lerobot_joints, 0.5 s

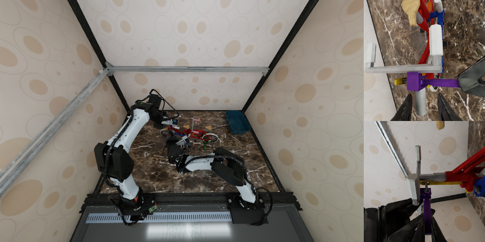R joints 66 126 73 60 56 97, 348 129 215, 98 17 7, 3 25 -97, 10. L joints -15 102 101 -63 16 89, 398 151 227, 32 -37 -87, -89 21 -41, 33. Camera -55 63 793, 65 -1 -76, -1 -100 1
{"right_j1.pos": 66.2, "right_j2.pos": 125.8, "right_j3.pos": 73.5, "right_j4.pos": 60.1, "right_j5.pos": 56.1, "right_j6.pos": 97.4, "right_grip.pos": 10, "left_j1.pos": -15.4, "left_j2.pos": 102.5, "left_j3.pos": 100.6, "left_j4.pos": -63.2, "left_j5.pos": 15.6, "left_j6.pos": 88.7, "left_grip.pos": 36}

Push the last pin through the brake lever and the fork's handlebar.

{"right_j1.pos": 66.2, "right_j2.pos": 125.8, "right_j3.pos": 73.5, "right_j4.pos": 60.1, "right_j5.pos": 56.1, "right_j6.pos": 97.4, "right_grip.pos": 0, "left_j1.pos": -13.5, "left_j2.pos": 101.1, "left_j3.pos": 106.9, "left_j4.pos": -70.7, "left_j5.pos": 16.8, "left_j6.pos": 90.1, "left_grip.pos": 37}
